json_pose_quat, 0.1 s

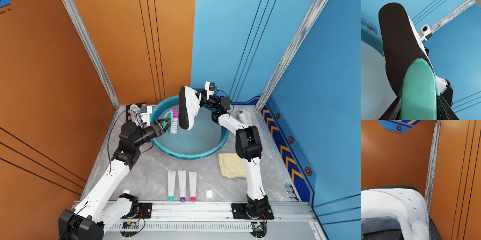R 516 4 353, 19 91 38, 96 -25 12, 21. L 300 111 359, 60 -80 2, -47 -33 82, 43. Camera -124 57 882, 64 1 -77, 1 -100 0
{"right": {"position": [0.516, 0.004, 0.353], "rotation": [0.479, -0.408, -0.379, -0.678], "gripper": 0.021}, "left": {"position": [0.300, 0.111, 0.359], "rotation": [0.578, 0.698, 0.013, 0.421], "gripper": 0.043}}

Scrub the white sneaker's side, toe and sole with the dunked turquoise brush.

{"right": {"position": [0.528, 0.007, 0.343], "rotation": [0.488, -0.439, -0.357, -0.664], "gripper": 0.000}, "left": {"position": [0.309, 0.106, 0.353], "rotation": [0.579, 0.697, 0.032, 0.423], "gripper": 0.000}}
